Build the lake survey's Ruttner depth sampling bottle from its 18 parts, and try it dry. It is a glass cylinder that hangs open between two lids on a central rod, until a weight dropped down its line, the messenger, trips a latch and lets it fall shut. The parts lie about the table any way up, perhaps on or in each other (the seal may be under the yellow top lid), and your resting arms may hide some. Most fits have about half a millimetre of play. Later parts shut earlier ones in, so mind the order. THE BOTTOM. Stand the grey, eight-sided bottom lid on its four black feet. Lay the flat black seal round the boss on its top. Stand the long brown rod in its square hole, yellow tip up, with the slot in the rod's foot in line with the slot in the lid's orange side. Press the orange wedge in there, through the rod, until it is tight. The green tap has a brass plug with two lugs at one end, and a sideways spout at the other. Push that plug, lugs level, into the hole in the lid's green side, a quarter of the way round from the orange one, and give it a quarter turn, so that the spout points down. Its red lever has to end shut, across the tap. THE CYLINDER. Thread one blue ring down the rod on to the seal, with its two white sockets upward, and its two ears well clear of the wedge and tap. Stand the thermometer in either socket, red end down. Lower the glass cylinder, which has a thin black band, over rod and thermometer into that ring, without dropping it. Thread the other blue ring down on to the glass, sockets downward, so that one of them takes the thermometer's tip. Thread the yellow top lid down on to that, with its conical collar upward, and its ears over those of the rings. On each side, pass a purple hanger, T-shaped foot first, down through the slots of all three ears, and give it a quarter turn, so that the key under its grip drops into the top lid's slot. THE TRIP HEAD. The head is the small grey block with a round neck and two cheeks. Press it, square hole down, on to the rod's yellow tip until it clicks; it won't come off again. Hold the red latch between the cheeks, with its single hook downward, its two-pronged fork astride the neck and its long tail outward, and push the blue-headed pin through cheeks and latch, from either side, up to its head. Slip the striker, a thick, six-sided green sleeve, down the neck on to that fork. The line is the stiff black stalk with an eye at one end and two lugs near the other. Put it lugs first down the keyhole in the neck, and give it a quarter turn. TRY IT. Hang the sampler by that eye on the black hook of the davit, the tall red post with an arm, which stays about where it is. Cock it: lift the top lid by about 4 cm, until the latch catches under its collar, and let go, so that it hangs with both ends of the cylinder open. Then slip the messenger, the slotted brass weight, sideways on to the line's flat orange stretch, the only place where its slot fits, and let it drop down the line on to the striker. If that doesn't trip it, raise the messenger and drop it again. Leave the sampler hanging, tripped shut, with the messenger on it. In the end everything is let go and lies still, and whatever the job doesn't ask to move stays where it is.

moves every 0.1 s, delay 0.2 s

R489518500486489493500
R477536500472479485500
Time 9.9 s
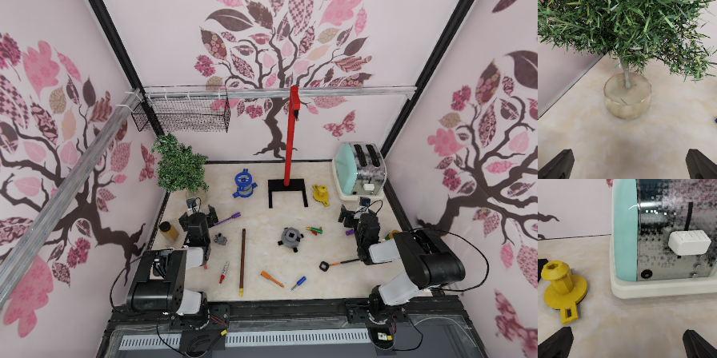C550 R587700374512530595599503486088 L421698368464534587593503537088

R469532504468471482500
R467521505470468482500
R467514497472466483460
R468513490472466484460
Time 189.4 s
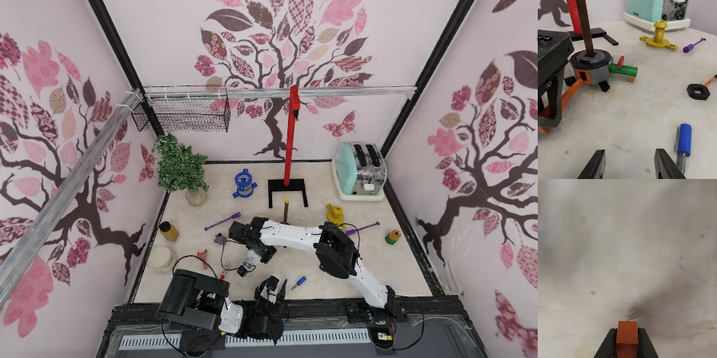C550 R492716329508599511425499566013 L507712304545528585588501452038

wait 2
R502497501501499500490
R504496502502499499490
R503496502
R503497502
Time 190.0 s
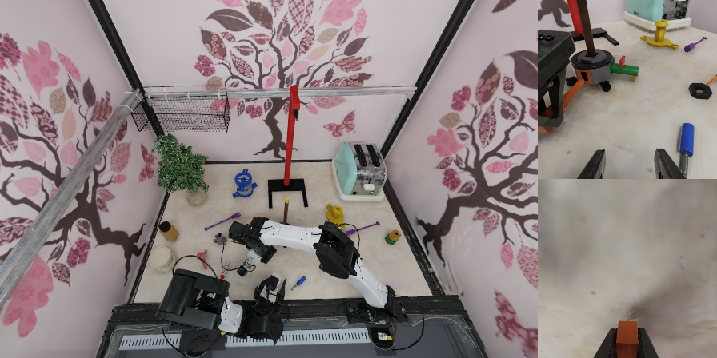C550 R492716329508599511424499565013 L507712304545528585588502452038

R502497501
R502497500
R502497500
R502497500
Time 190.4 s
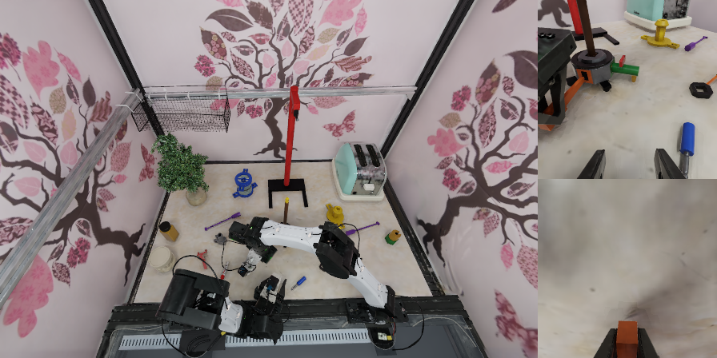C550 R493716329509599513424499565013 L507712304545528585588503452038

R502497500
R502498500
hold
hold
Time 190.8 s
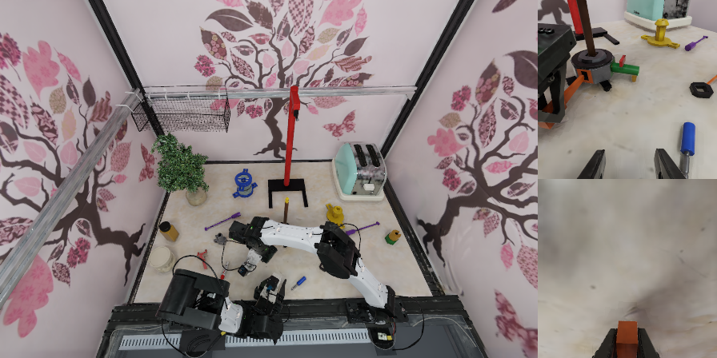C550 R493715329508599513424498565013 L507712304545528585588503452038

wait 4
R501502502
R503502504500500499490
R505503506
R503502505
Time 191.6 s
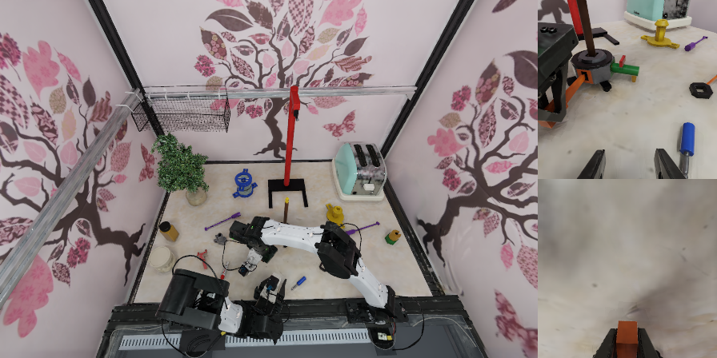C550 R493715330509599513424498565013 L507712304545528585588503452038

R502502502
hold
hold
hold
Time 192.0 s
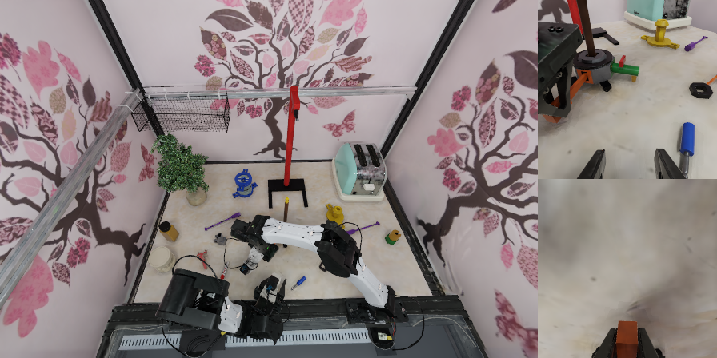C550 R494715331510599513424499565013 L507712304545528585588503452038

R500501502
R501501504501499500490
R503501507
R505501508
R504500508
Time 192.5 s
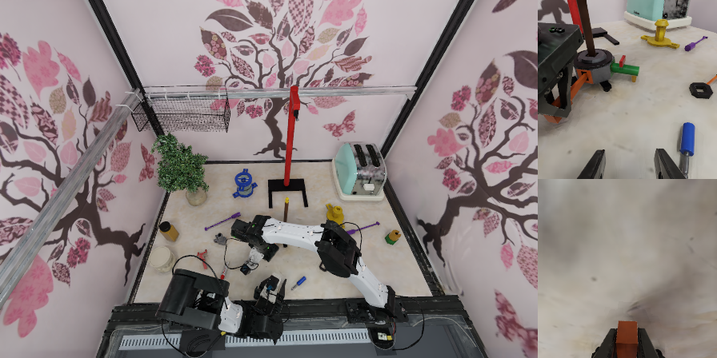C550 R495716331510599513423499564013 L507712304545528585588503452038

R504499508
R504499507
R502499505
R503499506
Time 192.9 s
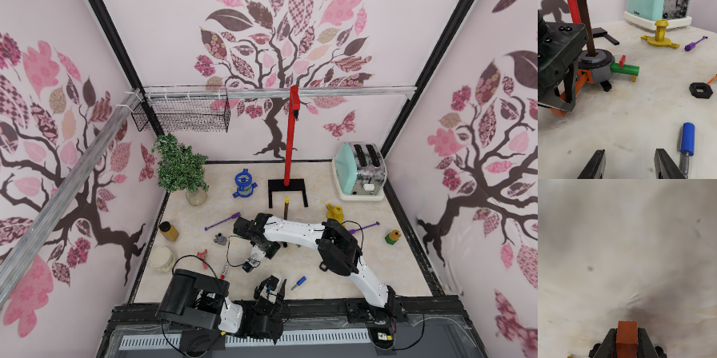C550 R496716333510599513423499564013 L507712304545528585588503452038

R503499506
R503499505
R503499506
R504499507
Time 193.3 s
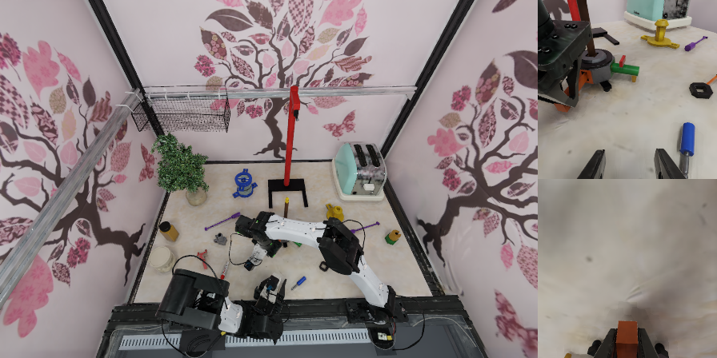C550 R498716335510599513423499564013 L507712304545528585588503452038

R503499506
R503499506
R503500507
R503500505
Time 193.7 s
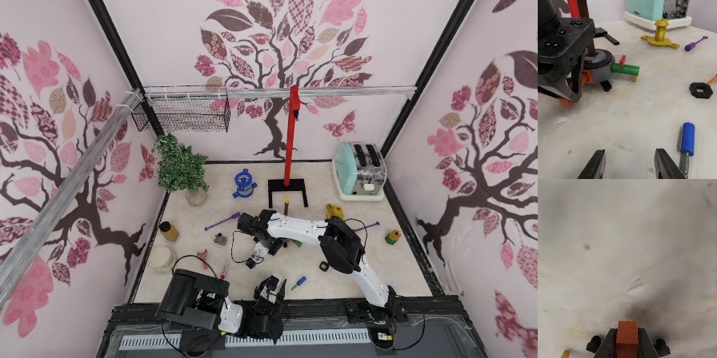C550 R499716336510599513423499564013 L507712304545528585588503452038

R503500506
R504499507
R503499506
R503499505
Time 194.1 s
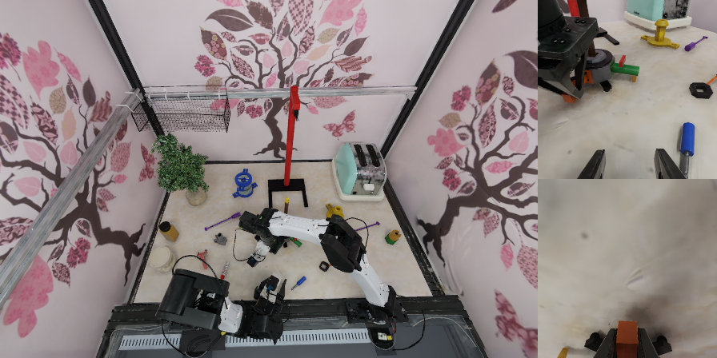C550 R500716338510599513423499564013 L507712304545528585588503452038

R503499505
R502500503
R501500502
hold
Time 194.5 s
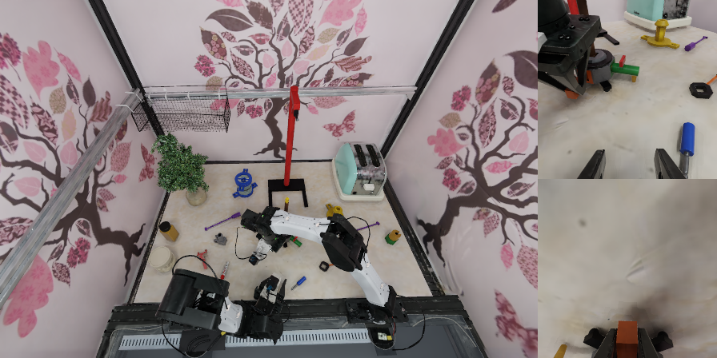C550 R502716339510599513423499564013 L507712304545528585588503452038

hold
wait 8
R500500501500501500526
R500500501500501500526
R499500501500501500520
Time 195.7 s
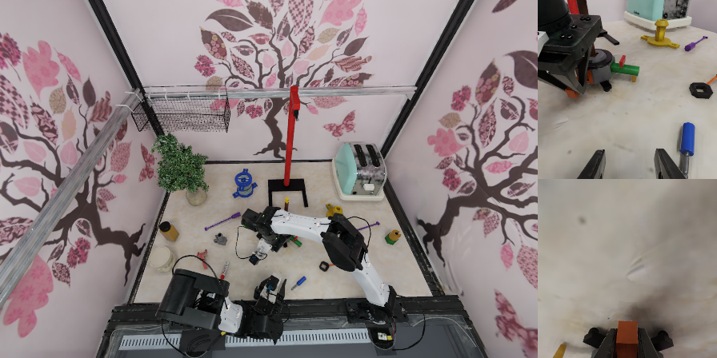C550 R502716340510599513423499564015 L507712304545528585588503452038

R498500498
R497500497
R497500497
R497500497
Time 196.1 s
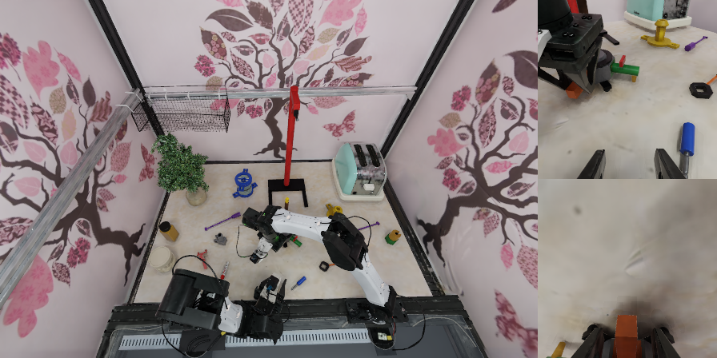C550 R502716341510599513424499565037 L507712304545528585588503452038

R498500498
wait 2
R501489495499500498500
R504478491498499497500
R499466492500498500500
R496460493502497503500
R497443492508494512500
R498429489512492519500
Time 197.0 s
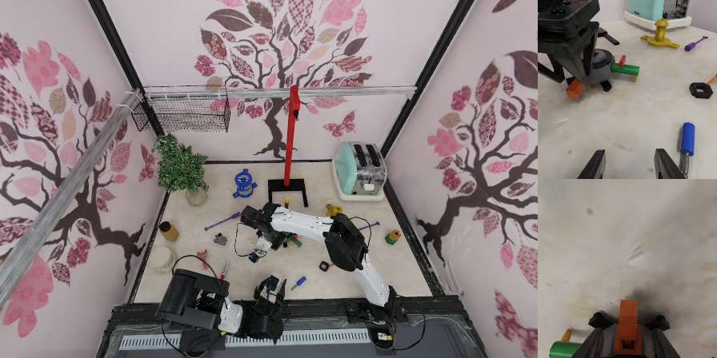C550 R502709340510599513423499564037 L507712304545528585588503452038

R510429480512490522462 L500508504495505508500
R516437474510489524462 L500515507491510517500
R530459481499493520484 L500522510487514525500
R538474491489497518500 L500529508485518531500
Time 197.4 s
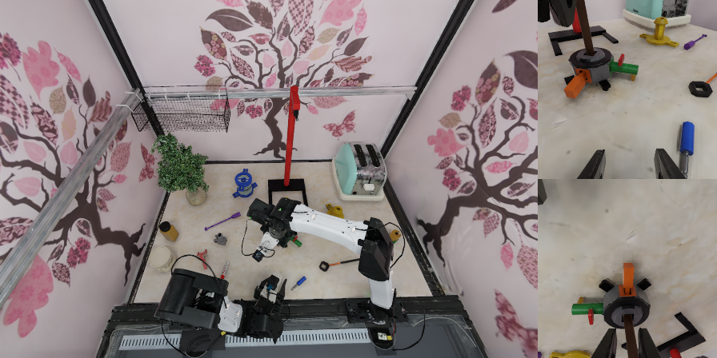C550 R505688335492597523422479559008 L507712305546531583587503451038

R539481508481503518500 L495518519481521527500
R542484518476507519500 L493502530477521520500
R540482528477511524500 L489482540482517507492
R539480536480515527500 L491475540487517499492
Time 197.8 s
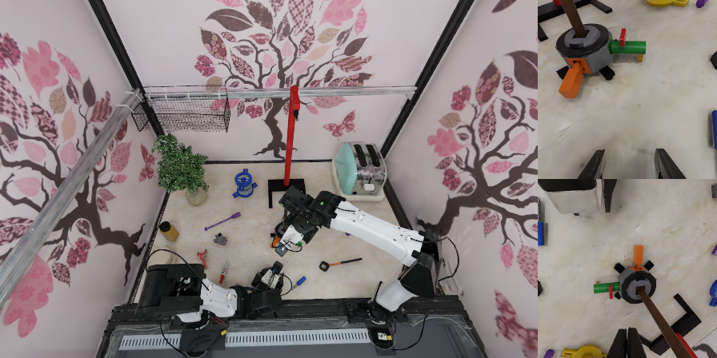C550 R519676335474595517429469563000 L503715313544553573581512443038

R538485544484519529500 L489491529491513500495
R537490550486520530500 L489502523493509501500
R540504549483525525500 L500504508496509501500
R543516551479530521500 L506500502498508500500
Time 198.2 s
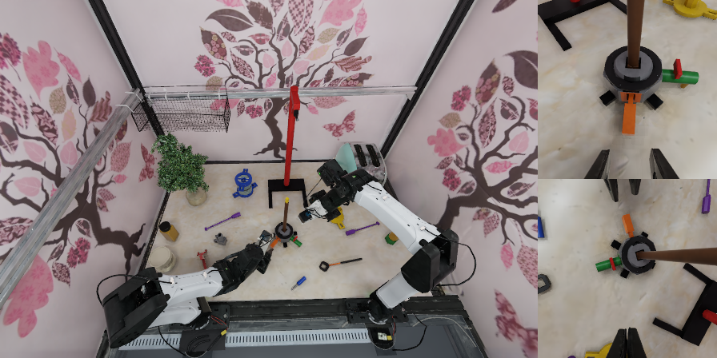C550 R537672350456590508455471584000 L494708330546560565580504441031

R506531538475522511500 L509496499500506500500
R469539526472513503500 L508495500500505499500
R440543511473503498500 L507495502501503499500
R434544500474500495500 L507494503
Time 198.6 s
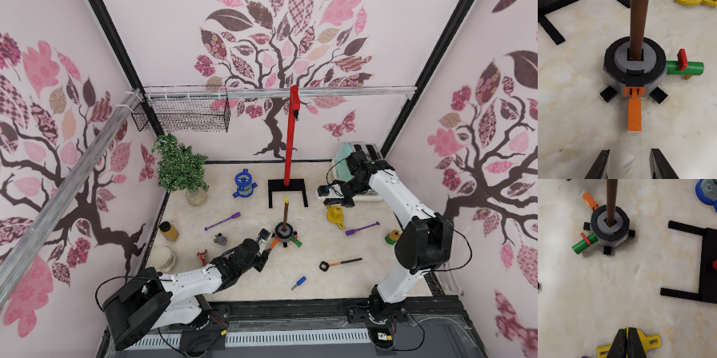C550 R550678365447584505486485598000 L493710331548563561577503436030

R449540494479502494500 L506494503
R461534493483503493500 L505495503
R471531493487504494500 L503497502
R474531495489503494500 L501499501
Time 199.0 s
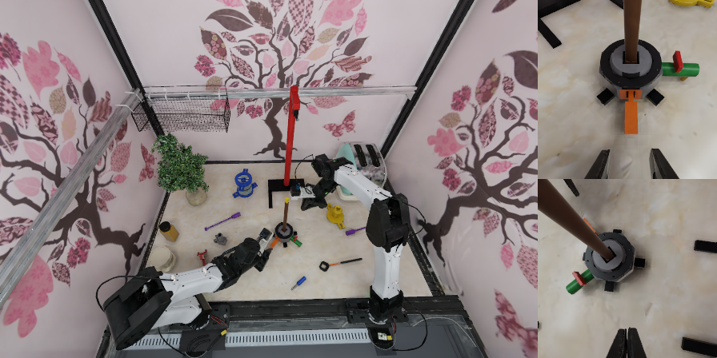C550 R530691366452586484483508598000 L495709331550563560576503435030

R476533494492502495500 L501498501
R477533496494501496500 L501498501
R482531494496500497500 L501498501
R487529494496500498500
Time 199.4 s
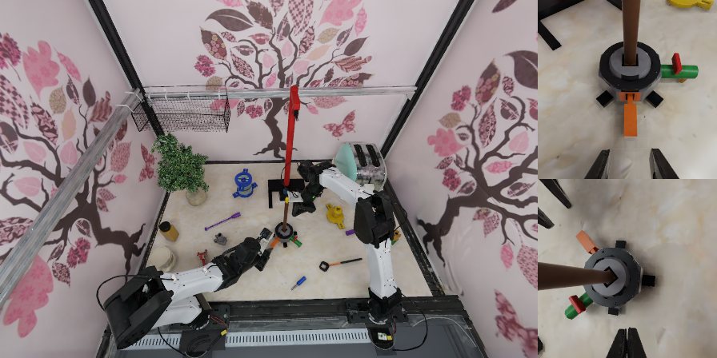C550 R522699363457587477485518597000 L495709331550563560576503435030

R493523496
R497520498
R498518499
R498517499
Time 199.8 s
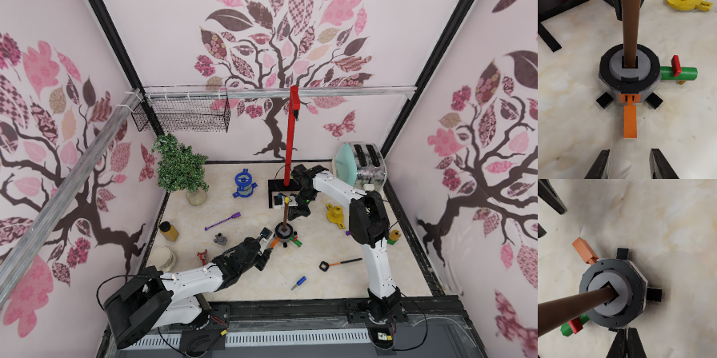C550 R519703361459587475485521597000 L495709331550562560576503435030

R498516499
R498516498
R499514498
R499508498
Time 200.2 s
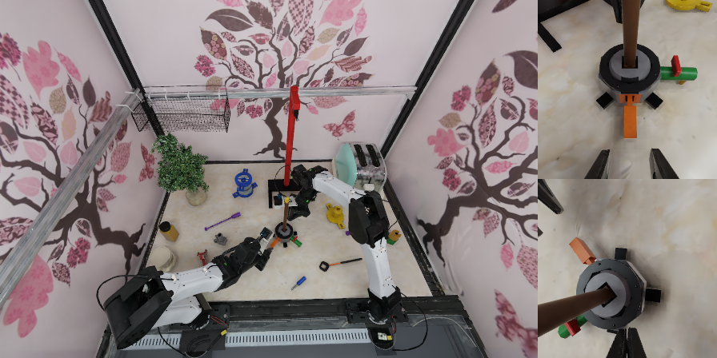C550 R519704361459587475485521597000 L495709331550562560576503435030

R498502500
R498499500
R498498500
R499498500
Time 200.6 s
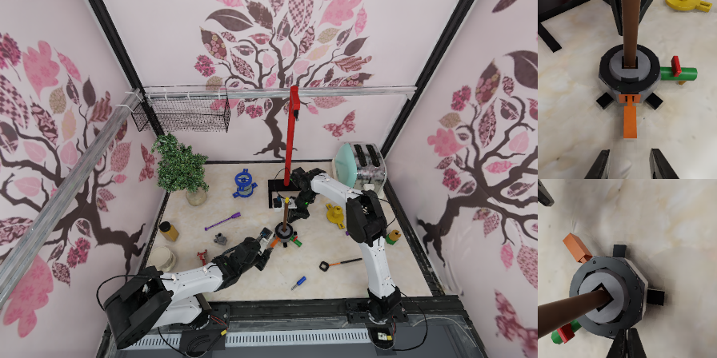C550 R519707361460587473486523596000 L495709331550562560576503435030

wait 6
L506498505503500496500
L513495511506501492500
L514506513504501493500
L510516512502500496500
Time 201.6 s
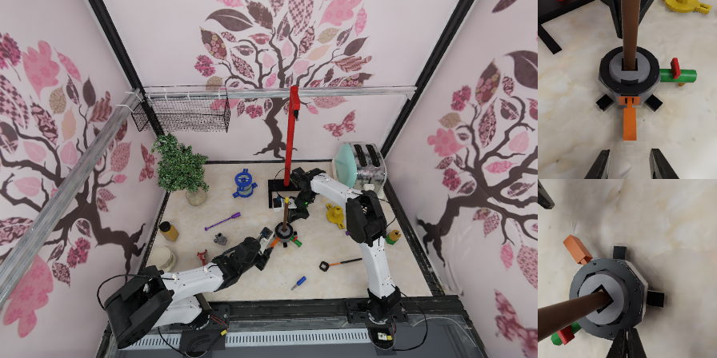C550 R518707361459587473485523596000 L496709332551561561576502435030

L506521509
L505520508500500499500
L503516506500500500500
L501514504499500501500
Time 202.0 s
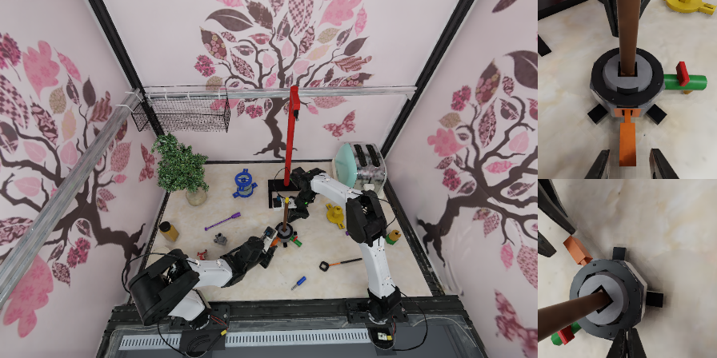C550 R518707361459587473485523596000 L500715336552560561575501434030

L501507503
L501502503
L500500502
hold
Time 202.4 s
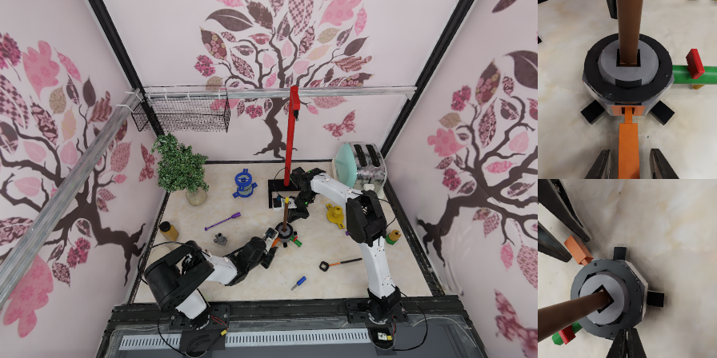C550 R518707361459587473485523596000 L500719337552561560575501434030

L498502500
L498503500
L498503500
L498503499
